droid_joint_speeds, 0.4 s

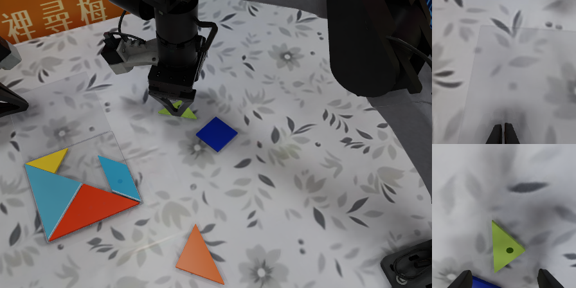R joints 36 135 119 -71 0 -23, 375 -28 43, 2 4 -100, 86 -51 0, 59. L joints 5 134 99 -49 48 81, 464 226 18, 12 -72 -68, -98 -18 3, 4. Camera -77 72 608, 51 -19 -84, -33 -94 1

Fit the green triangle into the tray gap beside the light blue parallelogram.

[-0.01, 0.03, -0.13, 0.16, 0.00, -0.01, 0.35, 0.00, 0.00, 0.00, 0.00, 0.00, 0.00, 0.95]
